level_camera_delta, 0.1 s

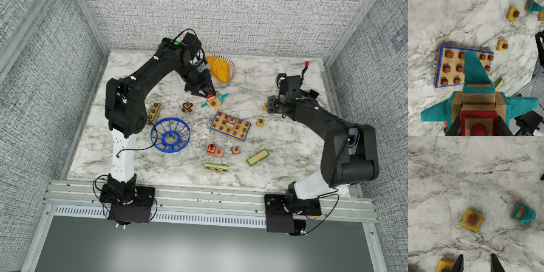R 297 760 546, 4 78 63, 100 -5 0, 24. L 25 691 541, 61 78 -11, 78 -62 -9, 31. Camera 865, 0 89 46, 100 0 0

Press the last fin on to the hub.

R551522518484553510501 L499501500500500501469
